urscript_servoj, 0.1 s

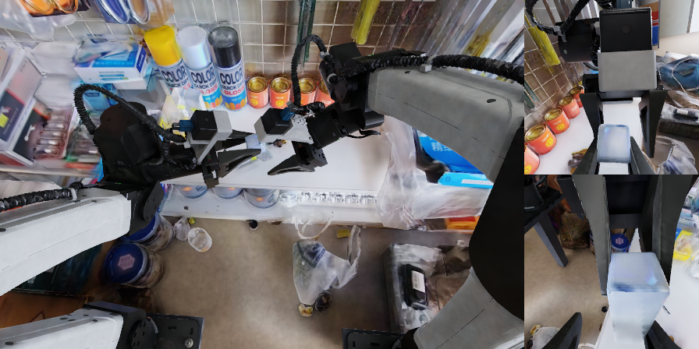R joints 18 110 81 -55 -55 -92, 311 18 128, -19 80 -57, 93 33 15, 56. L joints -6 83 28 42 63 23, 305 48 174, 35 -93 -11, -92 -32 -20, 24. Camera 56 0 549, 46 6 -89, 7 -100 -3
servoj([0.3208, 1.9155, 1.4176, -0.9568, -0.9650, -1.6127]) # right
rq_move(103) # right
servoj([-0.1017, 1.4428, 0.4824, 0.7272, 1.0975, 0.4058]) # left
rq_move(189) # left

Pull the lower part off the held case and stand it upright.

servoj([0.3271, 1.8736, 1.3722, -0.8440, -0.9230, -1.5529]) # right
rq_move(117) # right
rq_move(255) # left
